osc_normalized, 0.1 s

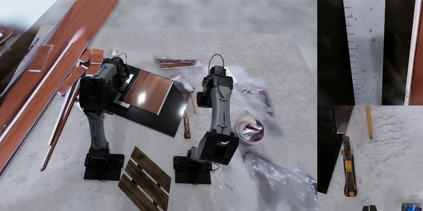R 252 -267 201, 16 0 -99, 1 -100 0, 3. L 417 202 40, 2 0 -100, -38 -93 -1, 23. Camera -168 -41 943, 48 0 -88, 3 -100 2

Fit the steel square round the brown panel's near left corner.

[0.000, 0.000, 0.000, 0.000, 0.000, 0.000, 0.92, -0.002, 0.000, -0.013, 0.000, 0.000, 0.000, 1.00]
